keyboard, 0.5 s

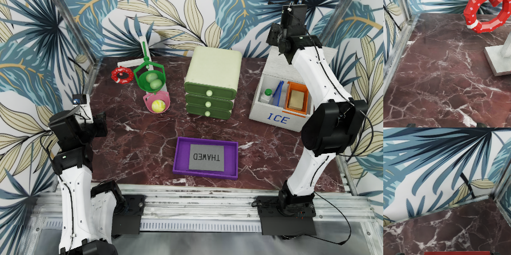R 331 534 678, 29 48 83, 94 0 -33, 65. L -348 634 398, -7 48 87, 100 2 7, 45. Camera 844, -2 88 48, 100 2 0

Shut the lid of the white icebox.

R> w1
